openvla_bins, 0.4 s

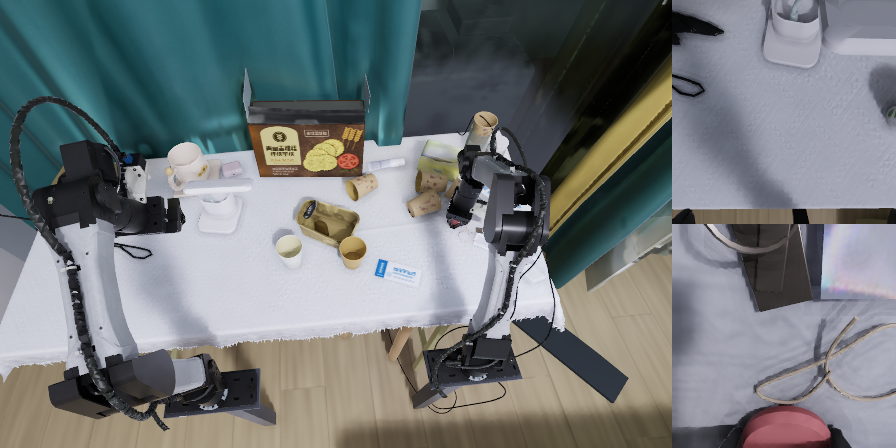R 349 -12 1063, 2 54 84, -41 77 -49, 41. L -353 -6 715, -1 8 100, 99 -10 2, 93. Camera 914, -2 -53 -84

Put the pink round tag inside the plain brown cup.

120 118 93 128 117 125 99 171 125 141 122 149 121 255
